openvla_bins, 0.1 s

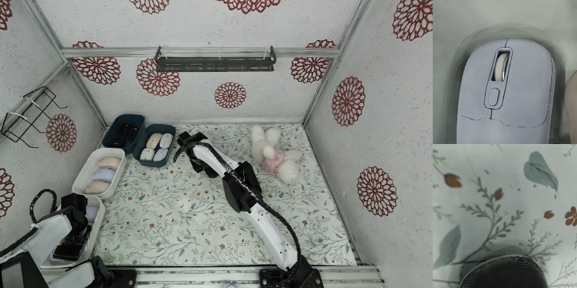R -41 97 917, 23 35 91, 86 -51 -3, 58. L -507 370 683, -47 69 54, -5 -64 77, 56. Camera 796, 0 -64 -77

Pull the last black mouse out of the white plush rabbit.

128 128 128 128 128 128 128 128 128 128 128 128 128 123
